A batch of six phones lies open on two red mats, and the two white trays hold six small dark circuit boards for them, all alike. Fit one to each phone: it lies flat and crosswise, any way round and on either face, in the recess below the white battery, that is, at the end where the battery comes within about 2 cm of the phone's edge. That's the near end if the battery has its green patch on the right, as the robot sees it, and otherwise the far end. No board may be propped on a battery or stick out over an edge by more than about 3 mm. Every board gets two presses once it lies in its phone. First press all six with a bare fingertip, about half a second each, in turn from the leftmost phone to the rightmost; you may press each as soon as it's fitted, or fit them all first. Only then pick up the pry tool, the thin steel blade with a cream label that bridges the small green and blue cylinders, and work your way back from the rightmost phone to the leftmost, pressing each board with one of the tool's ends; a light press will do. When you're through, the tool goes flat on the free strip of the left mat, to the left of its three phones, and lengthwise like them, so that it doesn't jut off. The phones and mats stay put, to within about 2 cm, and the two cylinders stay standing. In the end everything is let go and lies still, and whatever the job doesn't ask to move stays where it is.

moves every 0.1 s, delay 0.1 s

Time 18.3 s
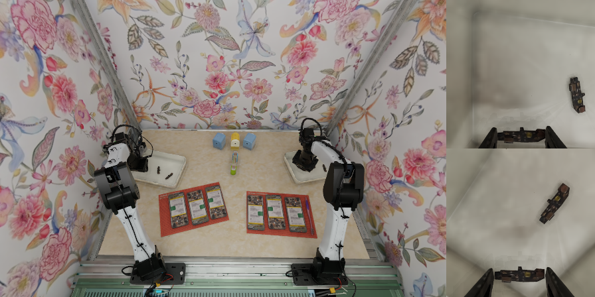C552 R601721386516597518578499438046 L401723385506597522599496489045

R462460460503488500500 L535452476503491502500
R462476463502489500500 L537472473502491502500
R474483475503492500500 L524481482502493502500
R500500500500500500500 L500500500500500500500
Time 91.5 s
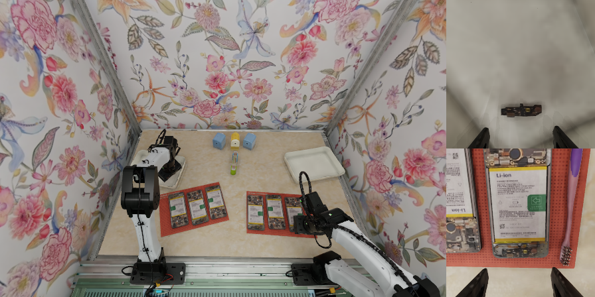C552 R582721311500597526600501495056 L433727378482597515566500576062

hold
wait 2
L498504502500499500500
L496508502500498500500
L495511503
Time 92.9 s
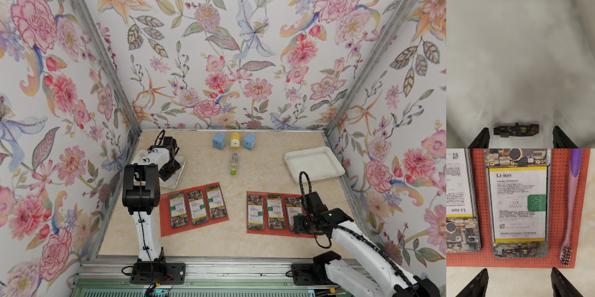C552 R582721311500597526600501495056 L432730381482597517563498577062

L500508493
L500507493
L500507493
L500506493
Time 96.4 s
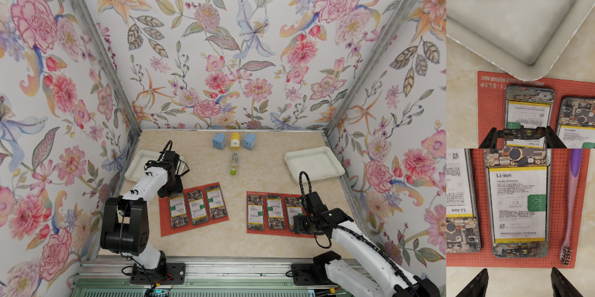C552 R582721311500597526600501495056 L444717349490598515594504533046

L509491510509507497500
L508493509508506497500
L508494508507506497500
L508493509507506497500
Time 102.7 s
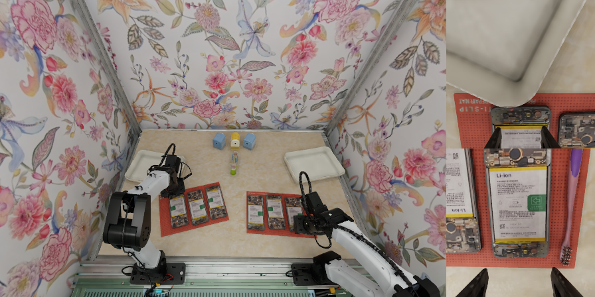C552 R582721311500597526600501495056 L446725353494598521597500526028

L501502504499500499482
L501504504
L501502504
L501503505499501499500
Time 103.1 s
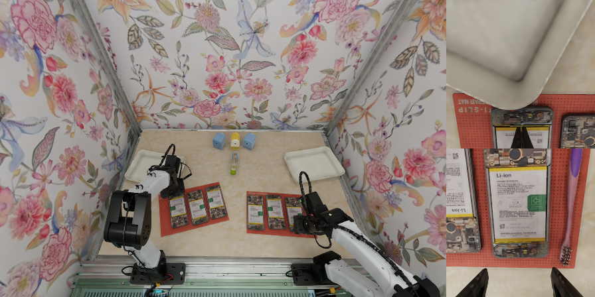C552 R582721311500597526600501495056 L446726353494598519597500526000

L501504505
L501504504
L502500505
L502498506
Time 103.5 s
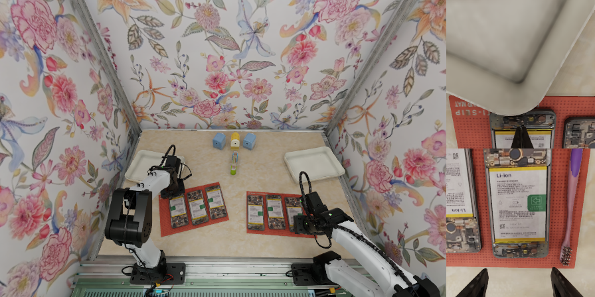C552 R582721311500597526600501495056 L445728353495598518597501526000

L502498505
L502498505
L502498505
L501498505
L501498504
L500499503
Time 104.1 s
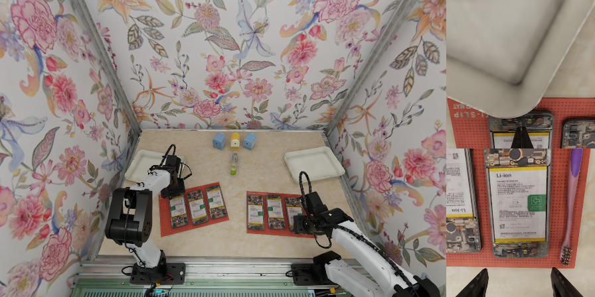C552 R582721311500597526600501495056 L446727354495598518597500526000

L500499501
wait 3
L500505503
L500509505
L500513499
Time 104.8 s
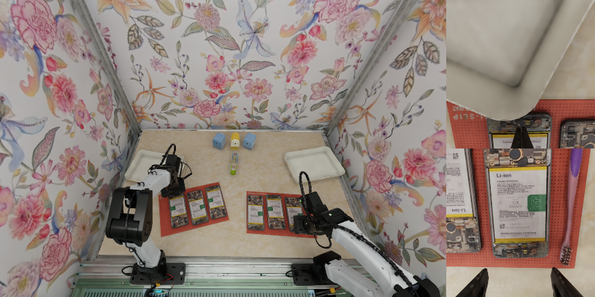C552 R582721311500597526600501495056 L446728354496598518597500525000

L499514491
L499513486
L499512482
L499511483
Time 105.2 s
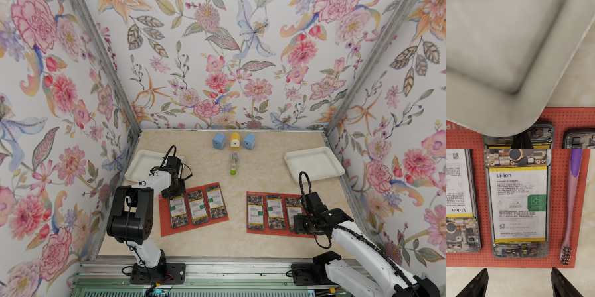C552 R582721311500597526600501495056 L446730355496598521597499525000

L499511483497499500500
L499511484495499500500
L499511483495499500500
L499504487494500500500
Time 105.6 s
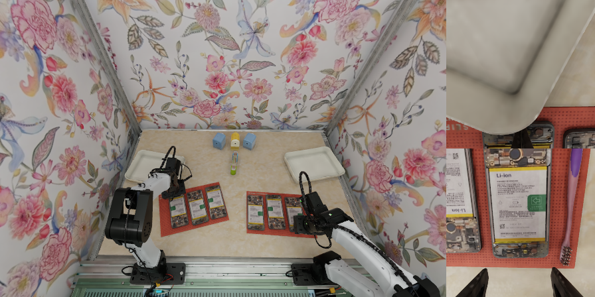C552 R582721311500597526600501495056 L446730355496597523597498525000

L499497492494500500500
L499488493495500500500
L500480494496500500500
L509478486496500500500
L517477476495499499500
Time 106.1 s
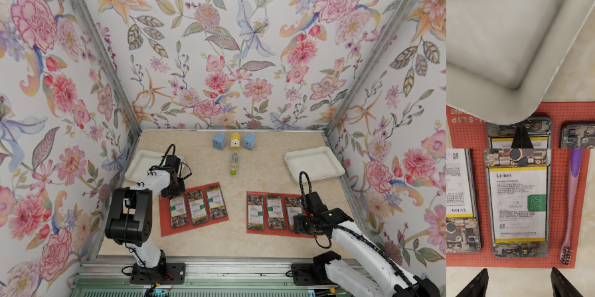C552 R582721311500597526600501495056 L446727355496598520597499525000

L526481467496499499500
L532486463496498499500
L533493460496497499500
L520499466495496500500
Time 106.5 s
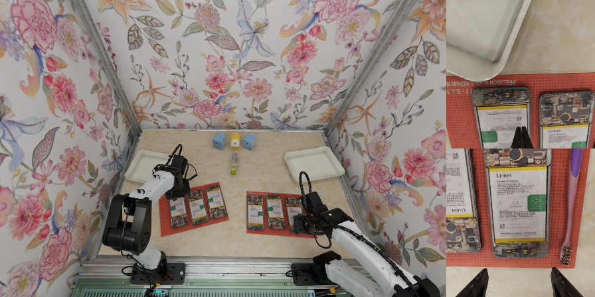C552 R582721311500597526600501495056 L455722349498598518597498523000

L518501465494495500500
L521500465495495500500
L526499460495495500500
L520498467496496500500
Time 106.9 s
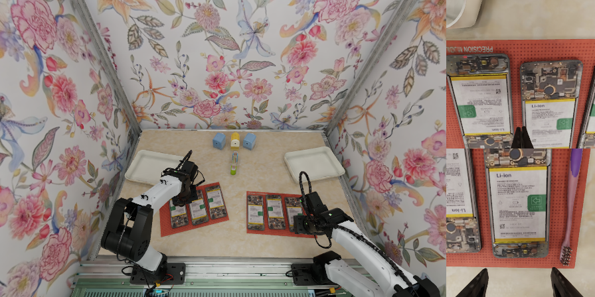C552 R582721311500597526600501495056 L463722340499599513597498524000

L517499468496495500500
L515500469496494500500
L516501467496495500500
L515500469496496500500
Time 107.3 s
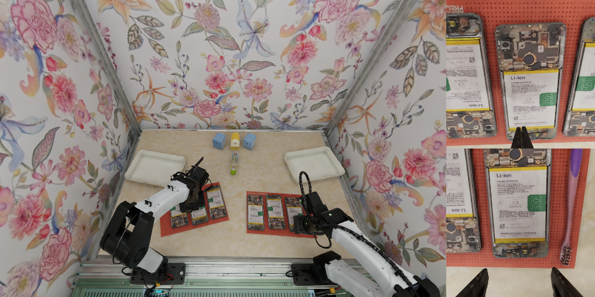C552 R582721311500597526600501495056 L471722333499599511597498524000

L509499474497496501500
L504504479497496501500
L501507482497496501500
L499509484497496501500
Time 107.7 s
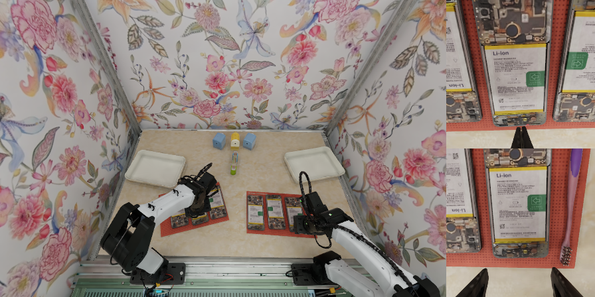C552 R582721311500597526600501495056 L476723328500600509597498525000

L500509487498497500500
L501510489
L501511489
L501511489
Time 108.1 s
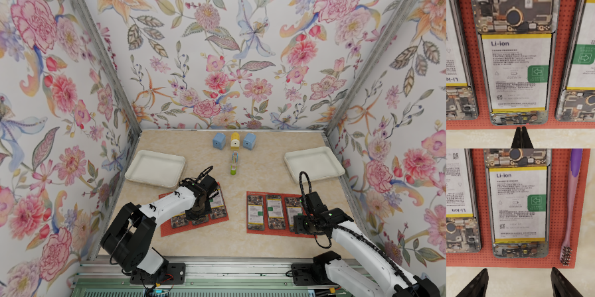C552 R582721311500597526600501495056 L477725326500600508596498527000

L500509490
L498508491498499502500
L497507491497499502500
L496506491497499502500
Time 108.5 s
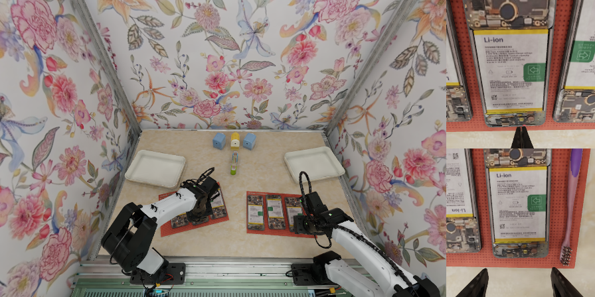C552 R582721311500597526600501495056 L478726325501600508596497527000

L496505491498499502500
L496505491
L496504492
L497502496
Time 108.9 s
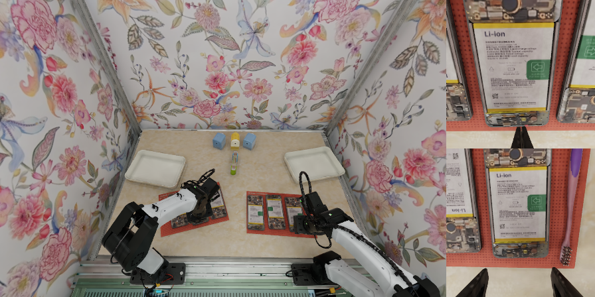C552 R582721311500597526600501495056 L478727324500600507596498527000

L498500499
L498499499
L498499499
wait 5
L500503502
L501508504
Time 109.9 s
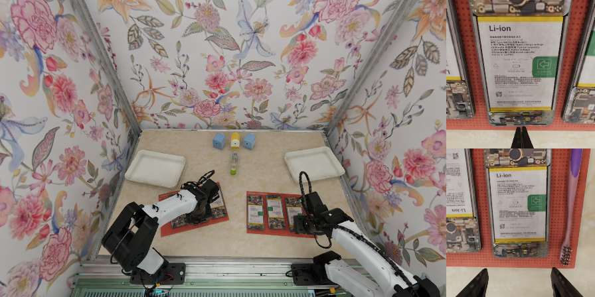C552 R582721311500597526600501495056 L477728323499600506596499528000

L500512501
L498515499
L497515498
L498512499
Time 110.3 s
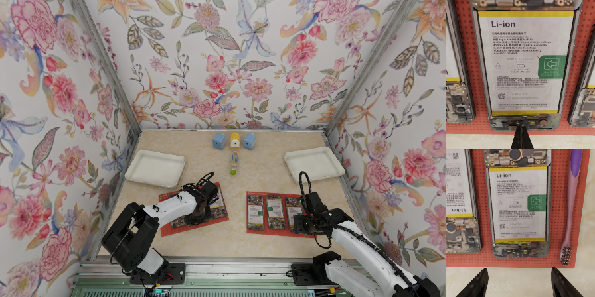C552 R582721311500597526600501495056 L476730322498600506596500528000

L501507503
L501507502
L501507502
L501507502
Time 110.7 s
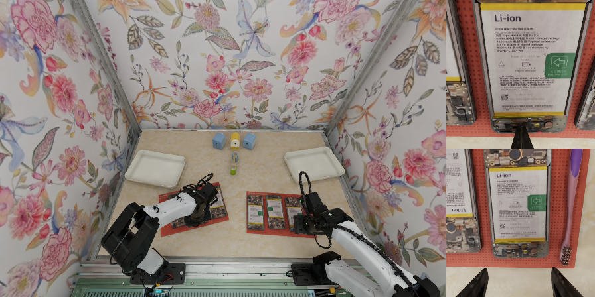C552 R582721311500597526600501495056 L476731321499600506596500528000

L503501504
L504495507
L504486507
L504478507
L507474517
L508473526500501499500
L511481537
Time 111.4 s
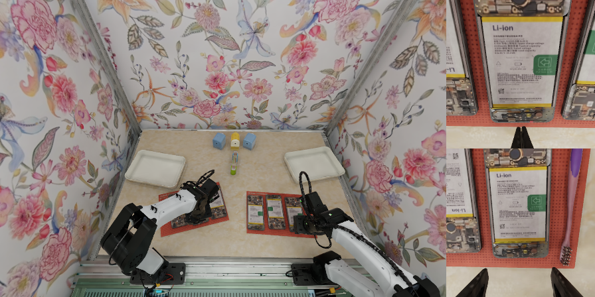C552 R582721311500597526600501495056 L477725324499600507596499528000

L511493541498503501500
L511503541496503502500
L508504529497504501500
L508503531498503500500
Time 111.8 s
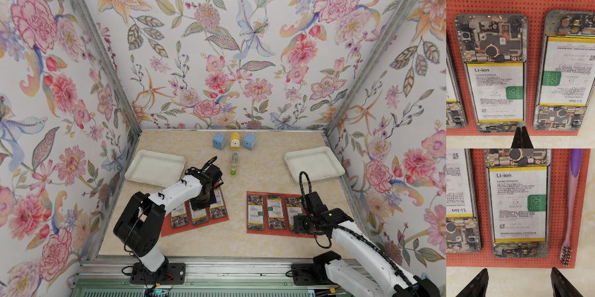C552 R582721311500597526600501495056 L481721336499600507596499528000

L510502535499503500500
L514502545499503500500
L510504534
L508504531498503500500
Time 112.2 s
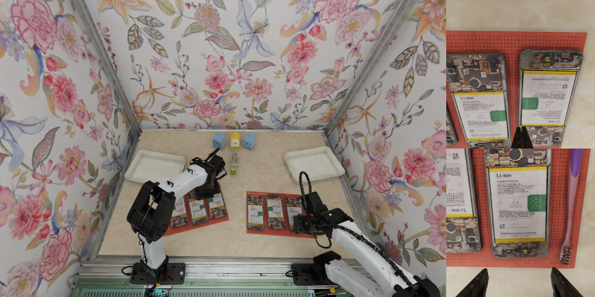C552 R582721311500597526600501495056 L485721348499600508597499526000

L506504529498503500500
L509505534
L508507530
L505507521497502500500
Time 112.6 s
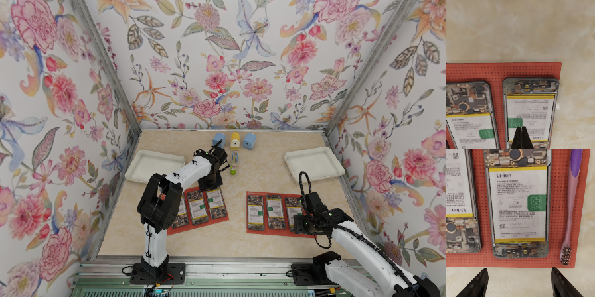C552 R582721311500597526600501495056 L488721357499600508597498525000

L503510515497502500500
L502513511
L502516510
L502516510
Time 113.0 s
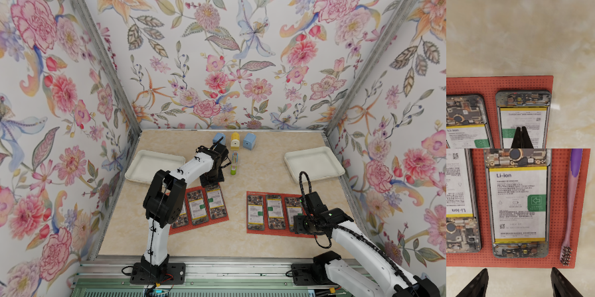C552 R582721311500597526600501495056 L489722361499600507597499523000

L503515511
L503514513
L504513514
L504512514
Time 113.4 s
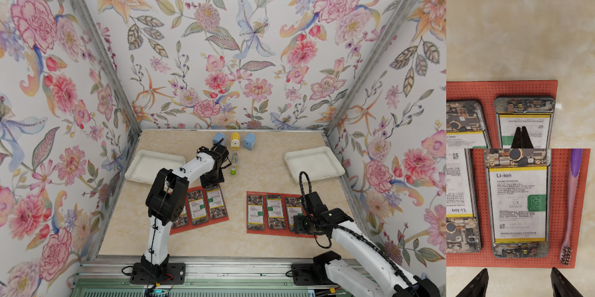C552 R582721311500597526600501495056 L489725361498600505597501523000

L504510512
L504508511
L504507510
L503507510
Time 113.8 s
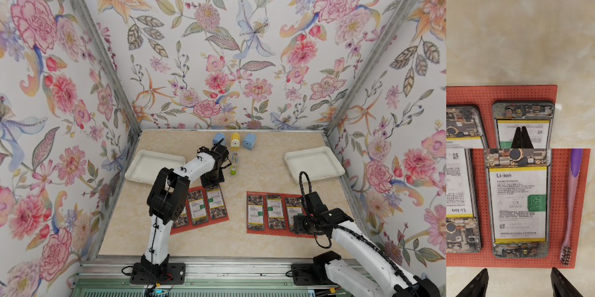C552 R582721311500597526600501495056 L489726362498600505597501523000

L502507507
L502504504
L502501501
L502499501
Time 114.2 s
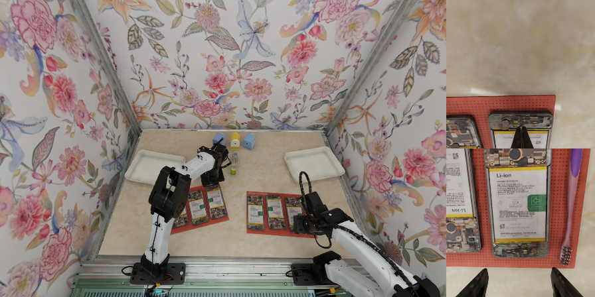C552 R582721311500597526600501495056 L489728364499600505597500523000

hold
hold
hold
hold
R485501501499501500460 L500505500
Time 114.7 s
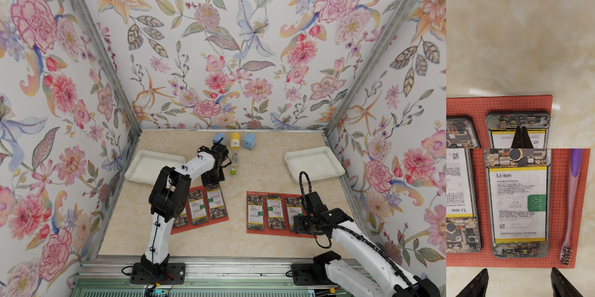C552 R582721311500597526600501495056 L490728364500600506597499523000

R470501501497501500460 L501509502
R472499503498501500463 L501510502
R470497507499505500483 L499511498
R467495509500507501500 L497511495
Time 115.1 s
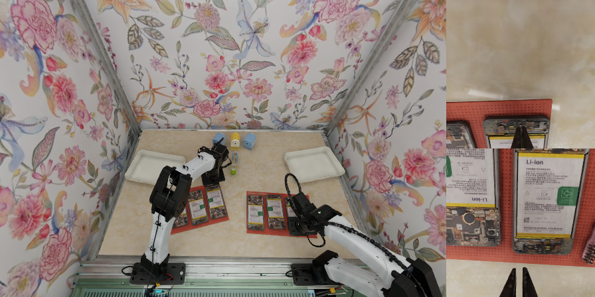C552 R575723310500598520600500499002 L490729365500600506597499523000

R457495509499506501500 L496511492
R468496509500506501500 L495510491
R469497508500507501500 L495508491
R466497507499507500500 L495509490
